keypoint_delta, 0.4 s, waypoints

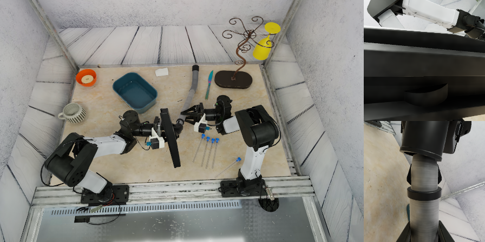R 19 821 476, -100 3 -5, -5 -90 44, 31. L -13 765 370, 100 2 -6, -5 82 -57, 36. Camera 968, 1 88 48, 100 -1 0

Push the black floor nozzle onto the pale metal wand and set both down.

R500500501499473513502527486 L501506506502470521498529480
